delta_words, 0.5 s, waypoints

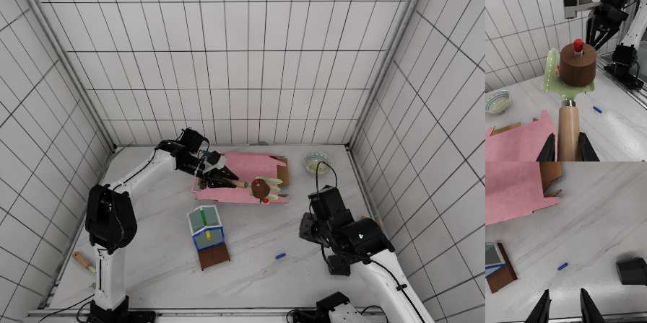R 184 662 330, -8 85 53, 96 21 -20, 28. L -39 649 479, 93 25 -26, -30 12 -95, 23. Camera 898, -1 75 66, 100 1 0

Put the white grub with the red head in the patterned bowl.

R left 40 up 54 away 27 tipaway 13 ccw 23 tipright 6 close 1 L right 0 close 23
